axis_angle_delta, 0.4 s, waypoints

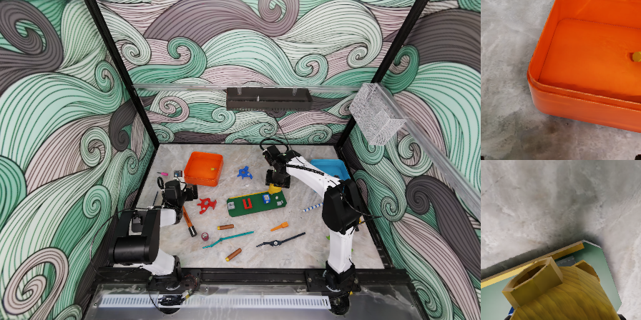R 380 -116 103, 22 -4 -97, -16 -99 0, 62. L 383 321 72, 86 3 -52, 5 -100 3, 95. Camera -135 54 887, 65 0 -76, 1 -100 1

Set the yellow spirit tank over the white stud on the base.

right position: -2.6 -1.2 1.3; rotation: 0.00 -0.32 -0.95 8.1; gripper: 2.1
left position: 0.0 0.0 0.0
